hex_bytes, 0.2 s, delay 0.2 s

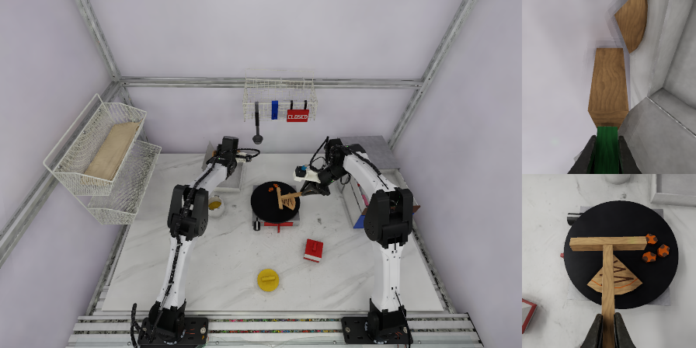R 170 758 555, -63 77 -5, -7 0 100, 11. L -164 778 786, -29 50 82, -14 82 -55, 17. Camera 890, 1 76 65, 100 -1 0

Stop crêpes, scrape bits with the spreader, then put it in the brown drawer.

800800800800800800FFF8048138068077FA7DCFFF
